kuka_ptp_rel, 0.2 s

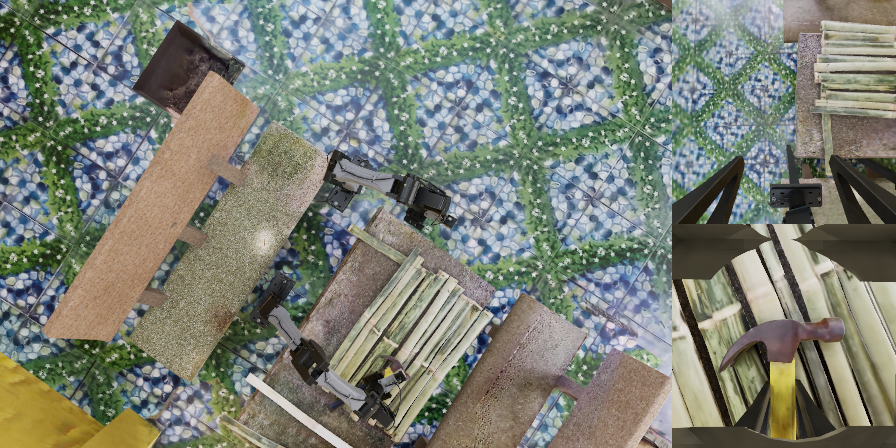R joints -8 134 115 -64 -26 -72, 491 -250 55, 17 42 -89, 91 -42 -2, 26. L joints 13 76 98 -84 8 12, 273 304 301, 47 -1 -88, -1 -100 1, 92. Camera 73 126 2012, -2 -1 -100, 83 55 -2

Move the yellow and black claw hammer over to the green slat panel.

R: PTP_REL {A1 0.08, A2 -0.29, A3 -0.66, A4 0.92, A5 0.25, A6 0.44}
R: GRIP(52.0)
